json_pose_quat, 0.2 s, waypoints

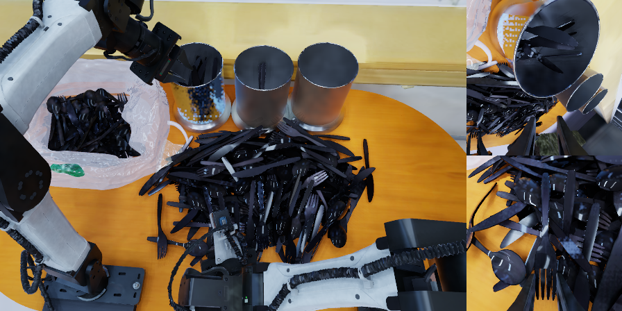R 82 60 32, 59 32 -74, 35 -93 -12, 23. L 385 152 218, 25 -47 -85, 69 -53 50, 24. Camera -67 0 729, 46 7 -88, 8 -100 -3
{"right": {"position": [0.082, 0.060, 0.032], "rotation": [0.120, -0.921, -0.147, -0.340], "gripper": 0.023}, "left": {"position": [0.385, 0.152, 0.218], "rotation": [0.276, 0.874, 0.399, 0.019], "gripper": 0.024}}

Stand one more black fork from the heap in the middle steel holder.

{"right": {"position": [0.082, 0.061, 0.085], "rotation": [0.119, -0.921, -0.147, -0.339], "gripper": 0.020}, "left": {"position": [0.389, 0.151, 0.226], "rotation": [0.286, 0.873, 0.392, 0.041]}}
